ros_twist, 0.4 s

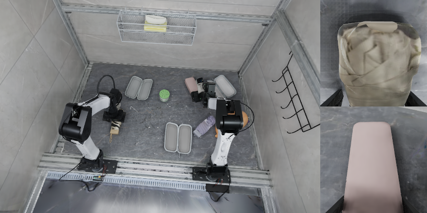R 513 -240 25, 70 26 -66, 34 -94 0, 68. L 268 258 17, -2 1 -100, 0 -100 -1, 80. Camera -180 -24 985, 51 2 -86, 7 -100 2

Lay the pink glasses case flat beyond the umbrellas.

right_twist: {linear: {x: -0.002, y: 0.000, z: 0.099}, angular: {x: 0.01, y: -0.01, z: 0.00}}
right_gripper: {position: 0.027}
left_twist: {linear: {x: 0.005, y: 0.000, z: 0.175}, angular: {x: -0.01, y: -0.01, z: 0.00}}
left_gripper: {position: 0.094}
